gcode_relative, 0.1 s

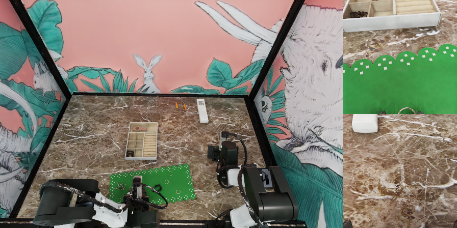R 356 -312 57, 83 -10 -55, -7 -99 8, 91. L 165 68 17, 88 -2 -48, -3 -100 -1, 28. Camera -111 -60 884, 63 -1 -78, 1 -100 2

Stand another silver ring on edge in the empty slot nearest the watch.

T2 G91 G1 X0.0 Y0.4 Z-0.3 A0.0 B0.0 C0.0 S29.0
